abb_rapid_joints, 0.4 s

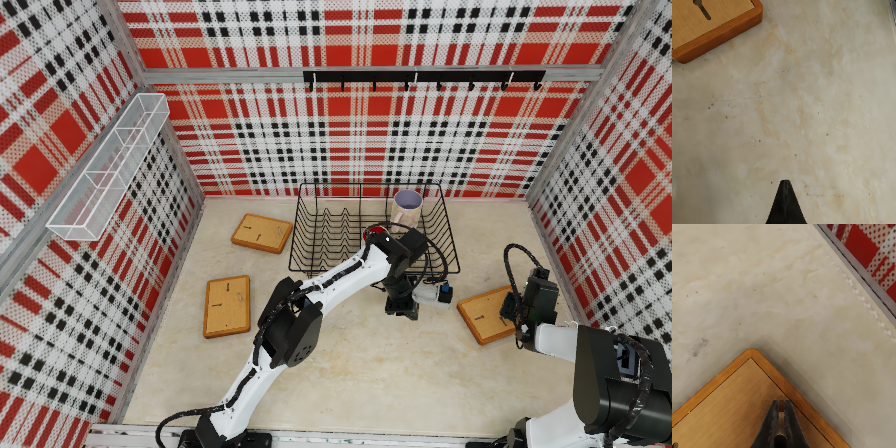R joints -12 92 30 19 8 8, 358 -409 40, 68 -30 -67, -41 -91 0, 5. L joints -47 136 124 -69 28 53, 281 -112 95, -25 -42 -87, -96 24 16, 0. Camera -91 42 887, 64 4 -77, 4 -100 -2
T_ROB_R: MoveAbsJ [-12.4,91.6,29.6,19.1,8.3,8.3], vmax, fine, tool0;
T_ROB_R: g_MoveTo 5.4;
T_ROB_L: MoveAbsJ [-46.8,136.3,124.1,-69.0,28.5,52.6], vmax, fine, tool0;
T_ROB_L: g_MoveTo 0.0;

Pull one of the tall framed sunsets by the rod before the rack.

T_ROB_R: MoveAbsJ [-3.7,79.5,17.7,9.8,14.8,16.4], vmax, fine, tool0;
T_ROB_R: g_MoveTo 0.0;
T_ROB_L: MoveAbsJ [-46.8,135.8,123.8,-68.7,28.5,52.5], vmax, fine, tool0;
